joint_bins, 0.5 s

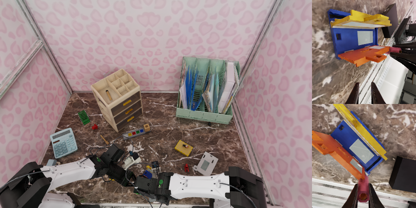R joints 79 85 50 -49 14 65, 89 -60 69, 24 5 -97, 22 -98 0, 19. L joints -41 80 30 -16 43 -19, 117 49 64, -23 -71 -66, -42 -54 73, 20. Camera -103 -57 912, 63 2 -77, 1 -100 -1

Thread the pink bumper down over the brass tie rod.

128 133 121 140 128 128 12 128 128 128 128 128 128 55
